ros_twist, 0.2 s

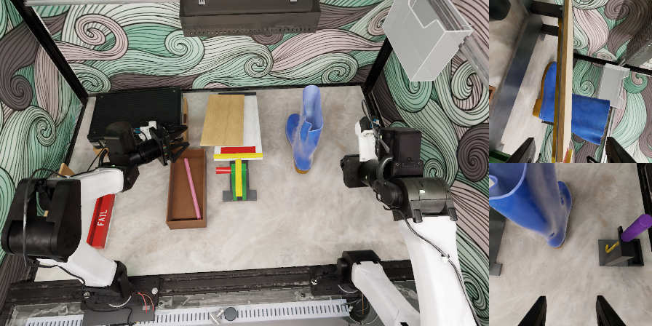R 225 -298 261, 69 4 -72, 4 -100 -2, 42. L 395 132 170, 56 -80 -22, 26 -8 96, 58. Camera -124 -23 853, 52 -2 -85, -5 -100 -1

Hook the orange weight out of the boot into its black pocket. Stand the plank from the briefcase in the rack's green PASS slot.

right_twist: {linear: {x: 0.052, y: -0.131, z: -0.034}, angular: {x: 0.00, y: 0.12, z: -0.16}}
right_gripper: {position: 0.042}
left_twist: {linear: {x: 0.000, y: 0.000, z: 0.000}, angular: {x: 0.00, y: 0.00, z: 0.00}}
left_gripper: {position: 0.058}
